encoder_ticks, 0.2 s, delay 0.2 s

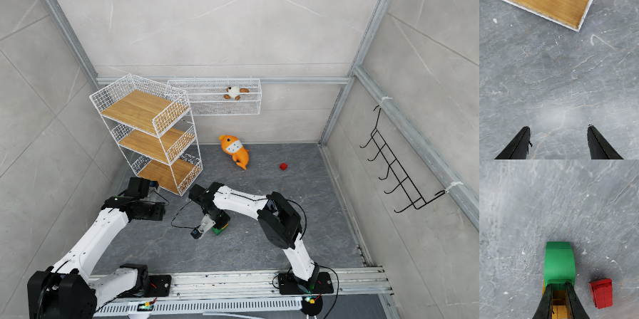R joints 57 119 94 -64 0 -76, 218 33 67, 1 1 -100, 73 69 2, 11. L joints -6 65 47 -51 -1 0, 246 280 125, 37 -4 -93, -9 -100 0, 56. Camera -135 -50 904, 65 -1 -76, -2 -100 0
2692,3401,3120,1318,2050,1181,11,1981,2784,2581,1472,2042,2044,56

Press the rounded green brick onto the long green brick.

2688,3479,3158,1264,2062,1181,10,1981,2784,2581,1472,2042,2044,57
